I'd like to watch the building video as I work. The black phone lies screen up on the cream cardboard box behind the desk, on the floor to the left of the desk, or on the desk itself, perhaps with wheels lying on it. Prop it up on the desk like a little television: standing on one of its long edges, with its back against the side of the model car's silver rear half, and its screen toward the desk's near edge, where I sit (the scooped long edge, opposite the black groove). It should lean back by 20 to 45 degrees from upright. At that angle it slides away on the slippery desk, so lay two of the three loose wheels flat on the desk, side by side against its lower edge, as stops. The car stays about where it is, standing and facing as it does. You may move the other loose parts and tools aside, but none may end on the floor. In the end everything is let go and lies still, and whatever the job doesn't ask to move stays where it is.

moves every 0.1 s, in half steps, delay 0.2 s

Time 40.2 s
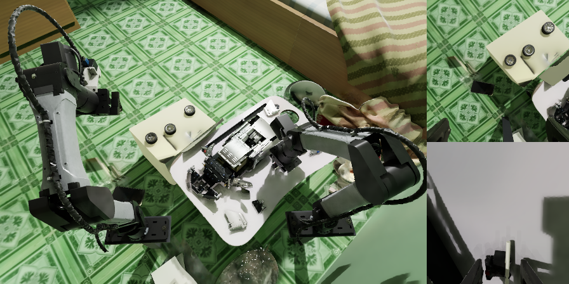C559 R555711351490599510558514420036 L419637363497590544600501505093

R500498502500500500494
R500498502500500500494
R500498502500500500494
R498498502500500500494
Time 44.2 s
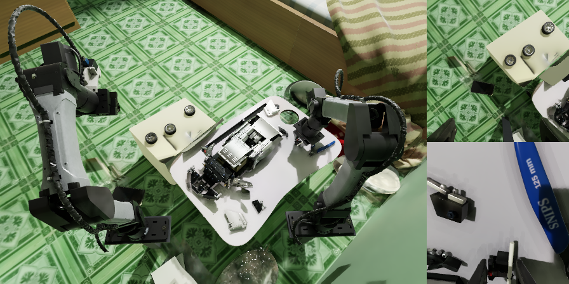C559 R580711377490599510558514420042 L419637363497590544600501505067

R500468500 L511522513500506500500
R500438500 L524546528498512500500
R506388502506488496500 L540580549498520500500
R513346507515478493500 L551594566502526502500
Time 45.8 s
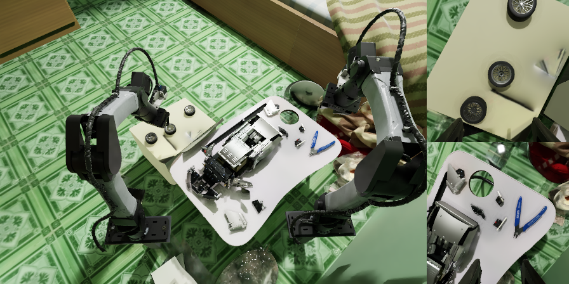C559 R590660378494595531594516469042 L446696394515594531591498460067

R500474502508498499500 L518528528508510497500
R500474502508498499500 L515516515506508498500
R500476502508500501500 L511510507502508498500
R500484502506500500500 L512510503502506498500
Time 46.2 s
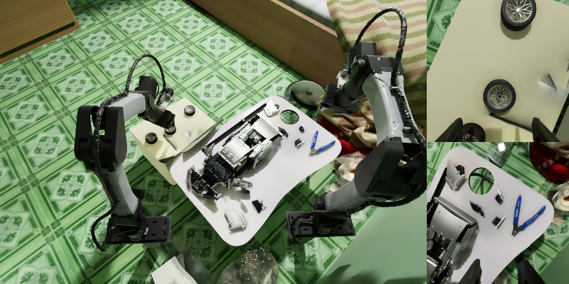C559 R590659377494595531594515471042 L448702398517593533590500456067

R500492500 L510510501500506498500
L510510501
L508510499
L506510498
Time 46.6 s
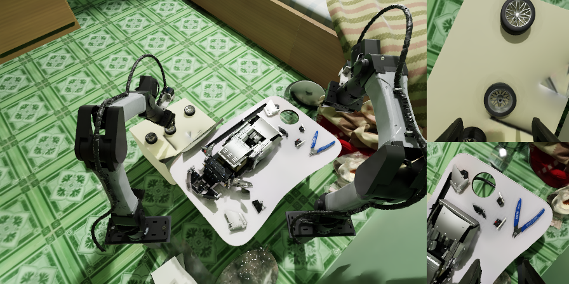C559 R590657377494594534594516471042 L449702399518592534589500454067

L502506498
hold
hold
hold
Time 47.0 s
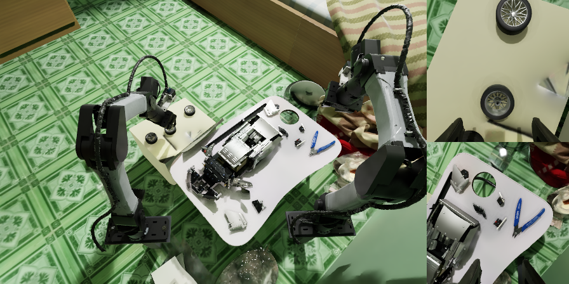C559 R590657377494594534594517471042 L449703399519592533588499453067

hold
L500522502
L500540506
L501552508
L501548508
L501532510
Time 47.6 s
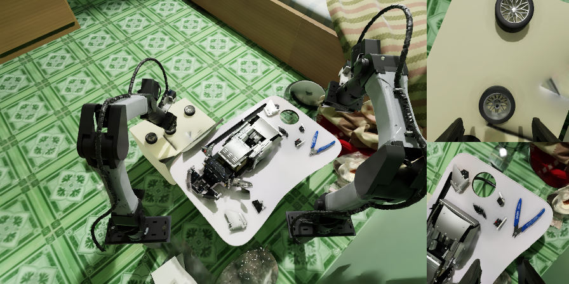C559 R590657377494594534594517471042 L449708399519593532588498453067

L501520512
L501516512
L501514508
L502514506
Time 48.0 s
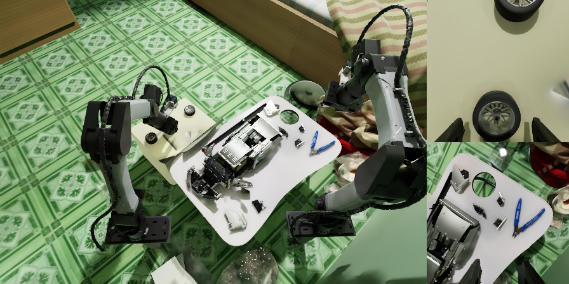C559 R590657377494594534594517471042 L449714399519593532588499453067

L500514504
L500516504
L500516502
L500510502
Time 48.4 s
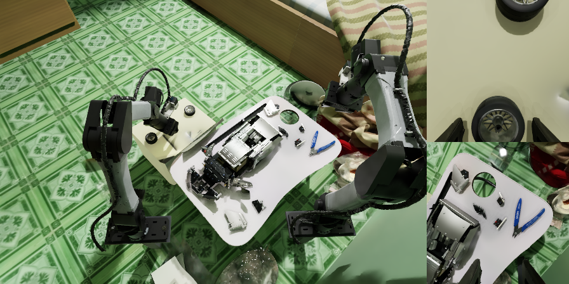C559 R590657377494594534594517471042 L449716399519593533588499453067

L500504504
L502500504
hold
hold
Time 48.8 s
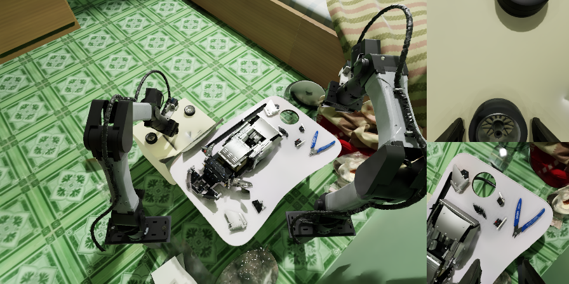C559 R590657377494594534594517471042 L449717399519592533588499453067

hold
L500500500500498500460
L500500500500498500460
L498500500500498500460
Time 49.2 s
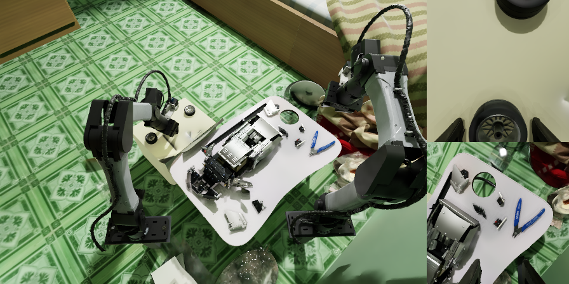C559 R590657377494594533594516471042 L450717400519592533588499452048

L498500500500498500460
L498500500500498500460
L498500500500498500460
L498466500
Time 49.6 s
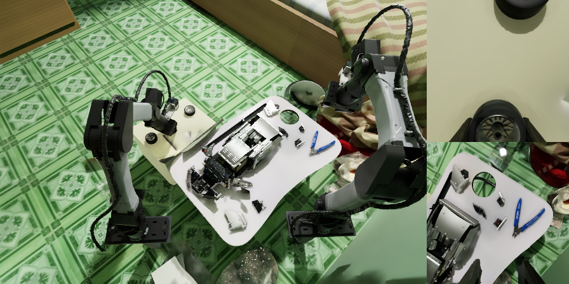C559 R590657377494594533594516471042 L450717400519592533588499452048

L498434500
L523390492
L547350486
L586336477506502500490
L607348462
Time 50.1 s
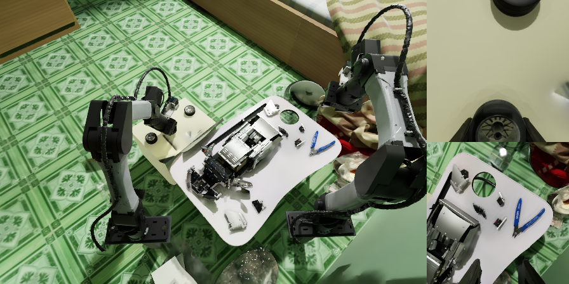C559 R590657377494594533594516471042 L455706398519593532588498452048

L617380445
L615400437496492502490
L615412437498490502490
L617412441500488502490
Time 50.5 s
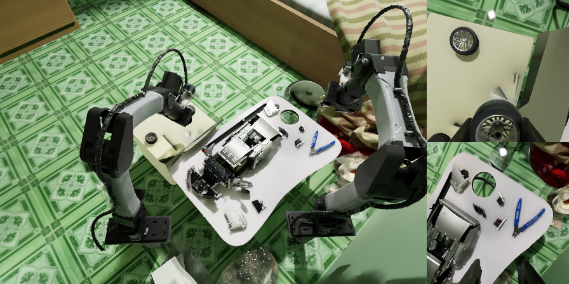C559 R590657377494594533594516471042 L474691392521592532585499447048

L623422444504488502490
L625432448504486500490
L627458448502486502490
L625484448500486504490
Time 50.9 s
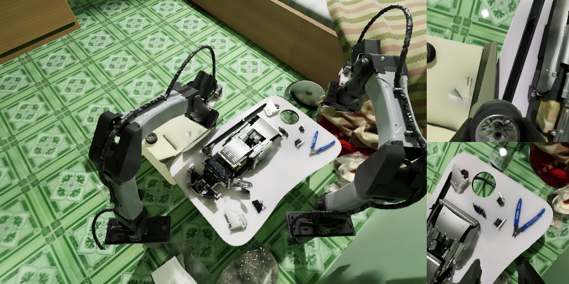C559 R590657378494594533594516471042 L502680381523592532584498445048

L625504448500486506490
L623508448500486506490
L624512454502486504490
L626514458504486502490
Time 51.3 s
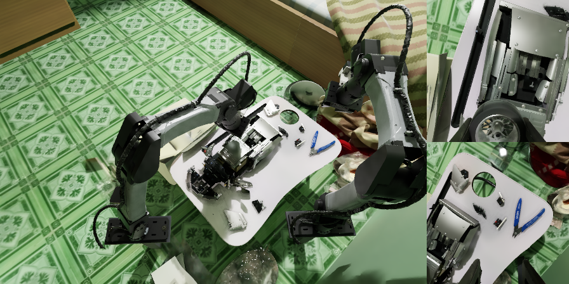C559 R590657378494594533594516471042 L526682370522593531583499445048

L622526458504486502490
L620536457504488504490
L605540462504488504490
L589538469504490504490
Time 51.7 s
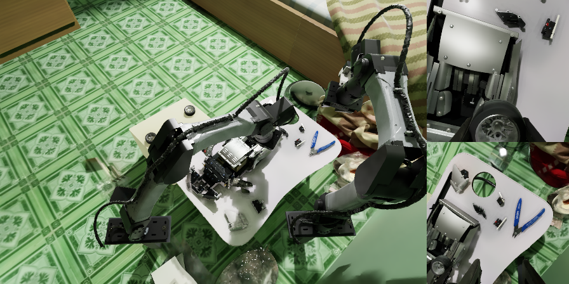C559 R590657378494594533594516471042 L550689361522592531584498445048

L550536482504490506490
L522532496504490506490
L498516506504490506490
L491500513506492504490
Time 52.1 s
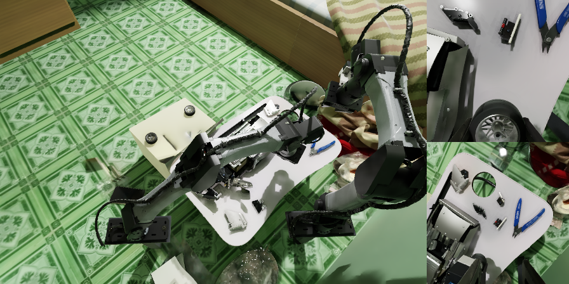C559 R590657378494594533594516471042 L562698355521593530584499446048

L491488515506494502490
L493484513508496503490
L493484513506496502490
L493484513506496502490
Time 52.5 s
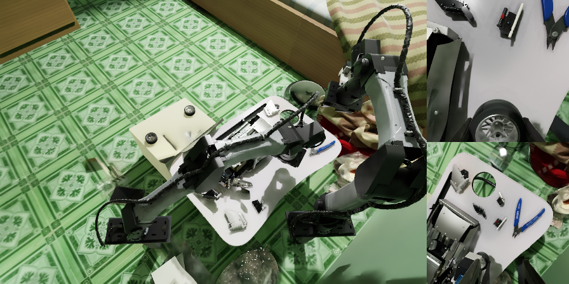C559 R590657378494594533594516471042 L562699355520593530585499447048

L493488511506496500490
L493498509
L492502505
L494502504
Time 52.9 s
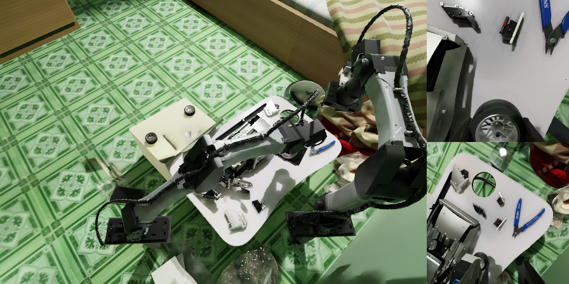C559 R590657378494594533594516471042 L562697357520592533586501448048

L496502502
hold
L500494500
L502494500
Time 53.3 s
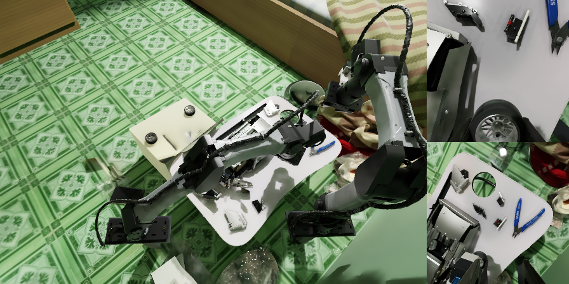C559 R590657378494594533594516471042 L561698357518592534586502449048

L502494500
L504490500
L504490500
L504490500
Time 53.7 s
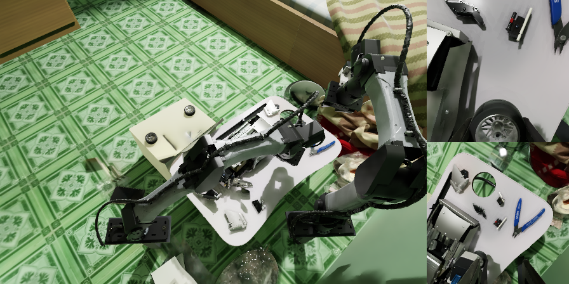C559 R590657378494594533594516471042 L560698357518593533586502449048

L504490500
L502490500
L502490500
L502490500
L502490500
L502492500
L502492500
L504510498
L506526496
L506538494
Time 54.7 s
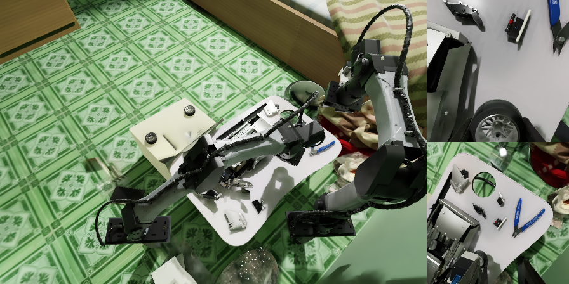C559 R590657378494594533594516471042 L561698357518592534586502449048

L506542494
L508538495
L508534497
L506536496
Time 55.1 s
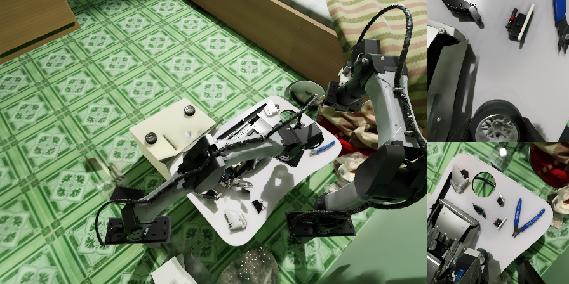C559 R590657378494594533594516471042 L561702357519592534586501449048

L504532496
L502532494
L502536494
L500540494
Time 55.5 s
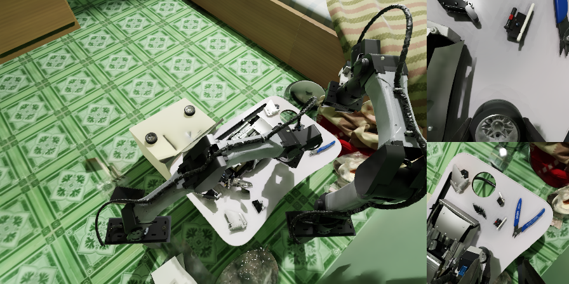C559 R590657378494594533594516471042 L562704357520592534586500449048

L500536494
L500532494
L500530494
L499530492
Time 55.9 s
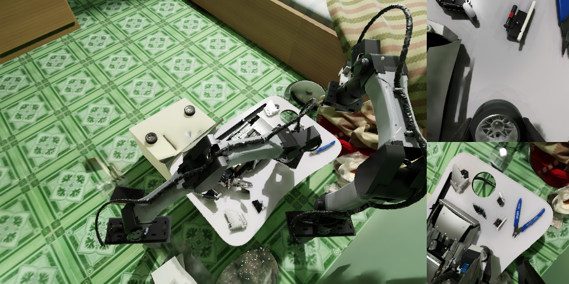C559 R590657378494594533594516471042 L562705357520592535586500449048

L496530494498502506490
L494528496498500506490
L496524496
L496524496
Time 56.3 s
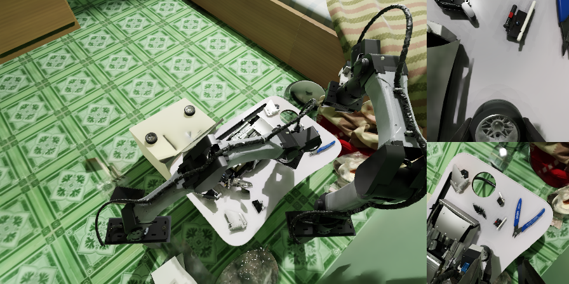C559 R590657378494594533594516471042 L562705357521592535586500449048

L496522496
L498514496
L500504498
hold
